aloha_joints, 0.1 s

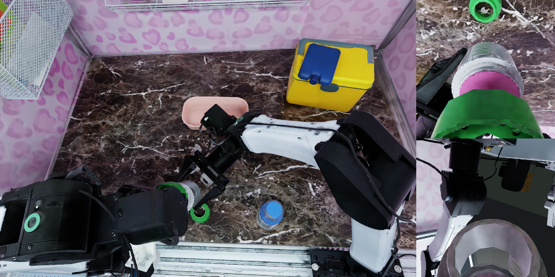R joints 48 116 75 -35 -80 95, 137 90 149, -70 70 -18, -68 -72 -15, 66. L joints -80 64 71 -80 -22 112, 100 112 236, 41 -20 -89, 17 98 -13, 68. Camera -4 -8 699, 46 9 -88, 4 -100 -8
[-1.393, 1.111, 1.232, -1.390, -0.389, 1.957, 0.73, 0.829, 2.022, 1.301, -0.604, -1.389, 1.651, 0.71]

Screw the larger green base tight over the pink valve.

[-1.447, 1.123, 1.325, -1.508, -0.402, 1.772, 0.29, 0.829, 2.022, 1.301, -0.604, -1.389, 1.651, 0.26]
